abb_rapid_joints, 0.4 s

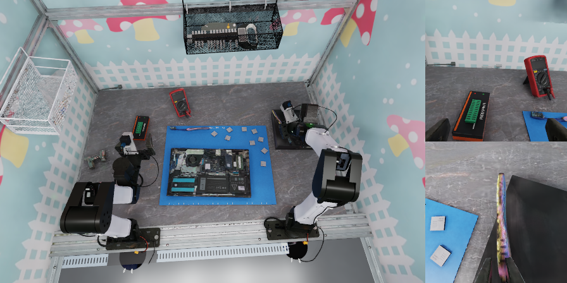R joints -11 98 59 -16 -17 -21, 424 -334 77, 60 19 -78, 28 -96 -1, 15. L joints -3 88 12 74 1 -4, 368 284 138, 100 -7 -5, -7 -99 8, 94. Camera -95 10 948, 47 -3 -88, -6 -100 0
T_ROB_R: MoveAbsJ [-10.8,97.9,59.4,-15.9,-17.4,-21.2], vmax, fine, tool0;
T_ROB_R: g_MoveTo 15.1;
T_ROB_L: MoveAbsJ [-3.0,87.7,11.6,73.5,1.2,-4.3], vmax, fine, tool0;
T_ROB_L: g_MoveTo 93.6;

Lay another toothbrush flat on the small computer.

T_ROB_R: MoveAbsJ [-21.7,101.0,59.4,-9.3,-11.6,-14.3], vmax, fine, tool0;
T_ROB_R: g_MoveTo 0.0;
